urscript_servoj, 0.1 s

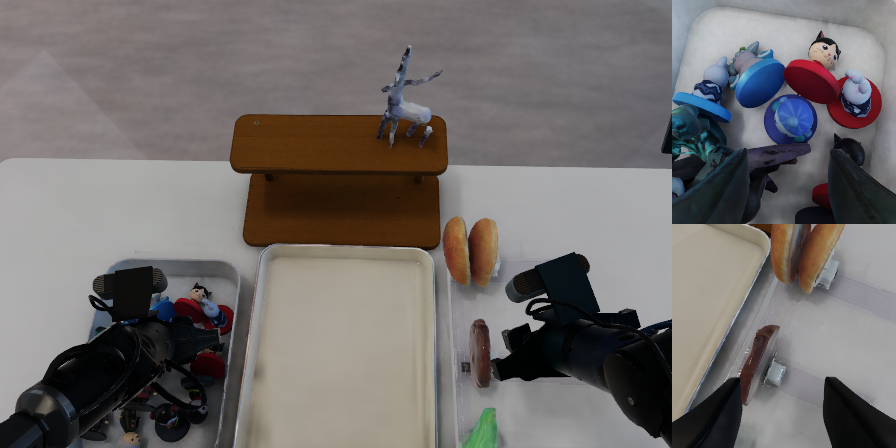R joints 23 72 -52 0 42 0, 295 -180 181, 49 23 -84, 40 -92 -1, 42. L joints -21 83 -40 33 30 -57, 310 253 90, 48 11 -87, 19 -98 -2, 40. Camera 5 -12 866, 52 7 -85, 6 -100 -4
servoj([0.4006, 1.2642, -0.9143, 0.0016, 0.7288, -0.0025]) # right
rq_move(147) # right
servoj([-0.3694, 1.4491, -0.7036, 0.5775, 0.5269, -0.9965]) # left
rq_move(152) # left

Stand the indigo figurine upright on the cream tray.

servoj([0.4094, 1.2590, -0.9182, -0.0048, 0.7228, 0.0062]) # right
rq_move(148) # right
servoj([-0.3749, 1.4509, -0.7127, 0.5811, 0.5189, -1.0015]) # left
rq_move(154) # left
